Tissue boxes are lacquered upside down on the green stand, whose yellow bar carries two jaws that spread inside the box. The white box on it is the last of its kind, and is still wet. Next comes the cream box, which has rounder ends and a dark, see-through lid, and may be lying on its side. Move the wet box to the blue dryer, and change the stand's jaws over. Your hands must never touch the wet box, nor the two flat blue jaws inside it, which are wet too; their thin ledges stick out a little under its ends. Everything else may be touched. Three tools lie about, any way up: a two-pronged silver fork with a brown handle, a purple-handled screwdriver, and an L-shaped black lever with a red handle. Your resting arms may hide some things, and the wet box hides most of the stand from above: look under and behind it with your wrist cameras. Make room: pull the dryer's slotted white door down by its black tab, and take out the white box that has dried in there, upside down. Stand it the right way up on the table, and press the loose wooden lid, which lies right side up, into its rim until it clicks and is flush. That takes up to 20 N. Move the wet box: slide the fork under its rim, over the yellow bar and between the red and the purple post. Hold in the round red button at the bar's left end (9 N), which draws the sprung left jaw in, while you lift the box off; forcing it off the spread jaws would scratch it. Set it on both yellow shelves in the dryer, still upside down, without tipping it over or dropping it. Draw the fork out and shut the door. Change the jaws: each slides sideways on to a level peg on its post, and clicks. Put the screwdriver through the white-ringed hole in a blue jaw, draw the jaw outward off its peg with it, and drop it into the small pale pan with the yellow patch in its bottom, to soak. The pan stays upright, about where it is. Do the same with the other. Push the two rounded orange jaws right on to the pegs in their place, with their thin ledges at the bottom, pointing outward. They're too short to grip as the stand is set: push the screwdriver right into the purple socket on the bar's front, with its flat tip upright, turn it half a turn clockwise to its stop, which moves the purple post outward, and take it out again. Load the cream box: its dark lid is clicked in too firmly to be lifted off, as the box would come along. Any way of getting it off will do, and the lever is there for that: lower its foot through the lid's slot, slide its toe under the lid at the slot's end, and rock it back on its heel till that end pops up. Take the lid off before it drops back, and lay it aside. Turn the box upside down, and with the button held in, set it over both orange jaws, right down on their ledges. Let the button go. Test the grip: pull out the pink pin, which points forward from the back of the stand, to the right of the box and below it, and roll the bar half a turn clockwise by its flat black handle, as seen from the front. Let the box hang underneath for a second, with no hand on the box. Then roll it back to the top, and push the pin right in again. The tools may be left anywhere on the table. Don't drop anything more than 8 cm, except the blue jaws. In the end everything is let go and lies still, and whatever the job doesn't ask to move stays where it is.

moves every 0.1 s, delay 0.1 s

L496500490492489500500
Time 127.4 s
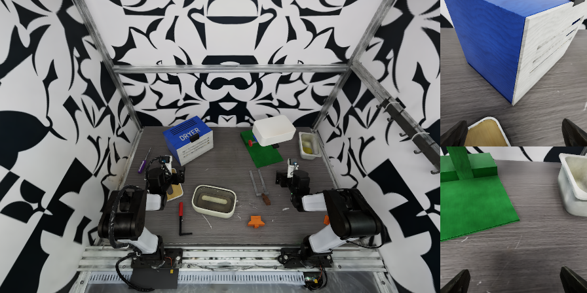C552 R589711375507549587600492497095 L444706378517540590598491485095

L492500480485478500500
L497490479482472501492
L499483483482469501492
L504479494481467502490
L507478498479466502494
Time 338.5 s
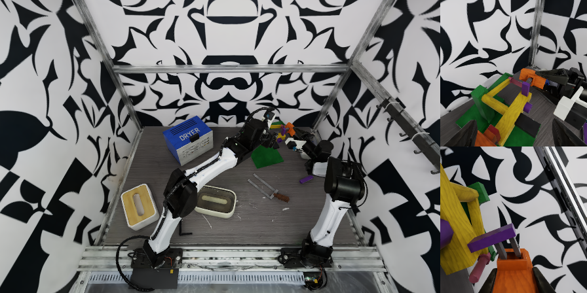C552 R594675415451492587532406509037 L557652395561529573577500436076

R496497499506500480490
R495498499506500478490
R494498499505500480490
R493499498504499482490
R491500498502499486490
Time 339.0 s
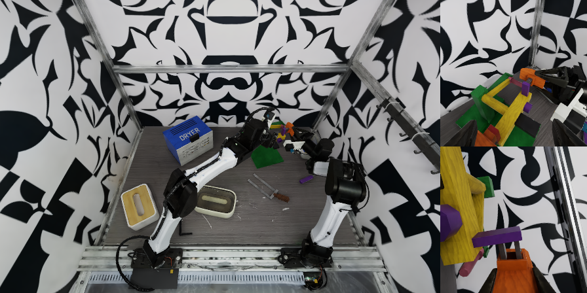C552 R593674414450495587513401501037 L557652395561529573577500436076

R488502497501499490490
R490502497499499494490
R490502498499498497490
R490503498498498499490
R491503498498498499490
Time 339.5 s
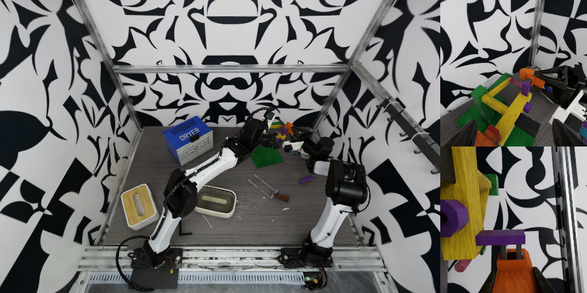C552 R593673414451498587500400498037 L557652395561529573577500436076

R491503498498498500490
R491503498498498500490
R491503498497498500490
R491503498498498500490
R492503498
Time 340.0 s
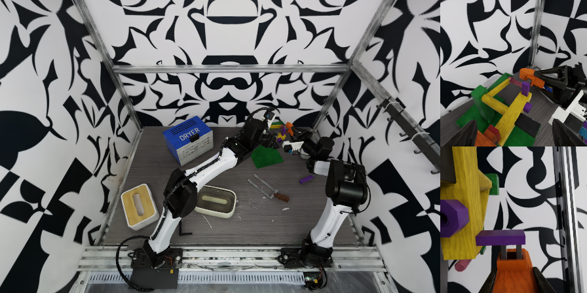C552 R593673414451499587499400498037 L557652395561529573577500436076

R494503499
R494503499
R494503499
R494503499
R494503499
R494503499
R494503499
R494503499
R494503499
R494503499
R495503499
R489503497499495500490
R483503495499493500490
R480503494499489498490
R478503493500486496490
R480503494499490499490
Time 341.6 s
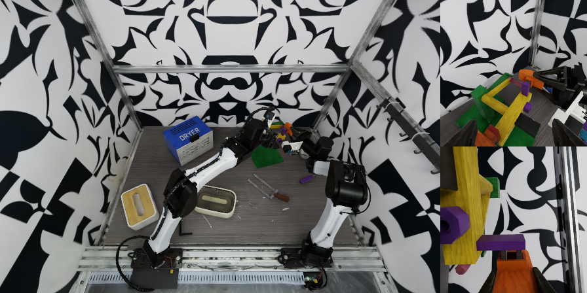C552 R590673413449499586498400498037 L557652395561529573577500436076

R490503497498497502490
R491503497497500505490
R491503497497503507490
R491503497498499504490
R491503497500493500490
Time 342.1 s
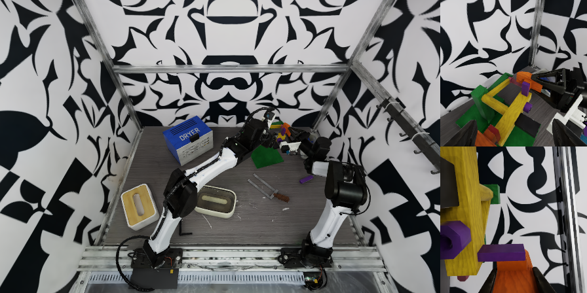C552 R589673413451499587500400499037 L557652395561529573577500436076

R491503497499492499490
R491503497500492499490
R491503497500492500490
R490503497499492500490
R491503497499492500490
R490503497500492500490
R491503497500492500490
R491503497500492500490
R491503497500493500490
R491503497500493500490
R491503497500493500490
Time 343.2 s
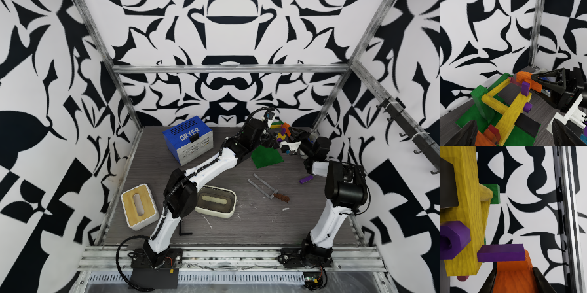C552 R589673413450500587500400500037 L557652395561529573577500436076

R491503497500493500490
R491503497500494500490
R498503500500497500490 L488519490497504513489
R505503502500501500490 L476539481494508525489
R504502502 L462551467492512536477
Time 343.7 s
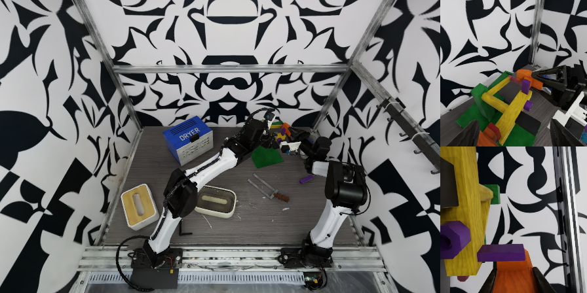C552 R589673413450500587500400500037 L557657394560534572576503435069

R503502502 L452540456493515539483
R503502502500500500518 L443523448494519538472
R503502502500500500518 L439515445494522537481
R505504488500498500517 L436518442491524536472
R516513475497499501500 L434525442488525536481
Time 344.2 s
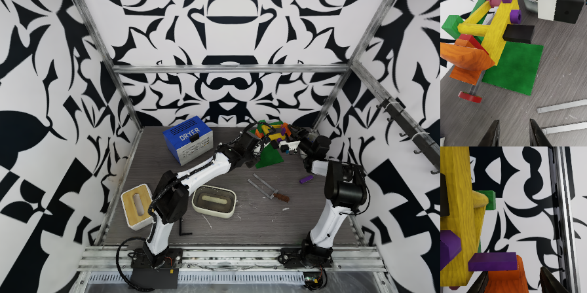C552 R587671413447498585499400497054 L540679377546570555554527420027

R520514468497499501500 L432530440486526535478
R524514468496501501500 L432529439484526533487
R532515478494506502500 L436522440484526528500
R537516484493510502500 L441515443484524524500
R536518495493512503500 L447509449485522520500
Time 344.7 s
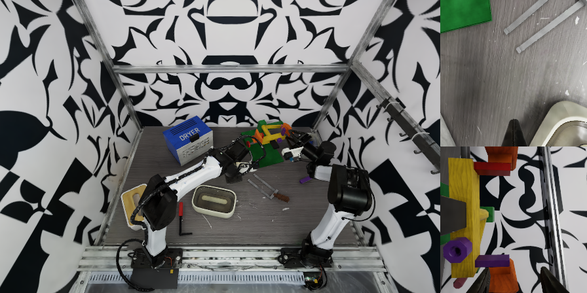C552 R586669403439496579498400493054 L518694356523593529515526405000

R534519504492513503500 L451506453485520517500
R532520507492513503500 L457503459487517513500
R532522507491513503500 L460501462487515511500
R532522507491513503500 L464498465488513509500
R532522507491513503500 L467497467488512508500
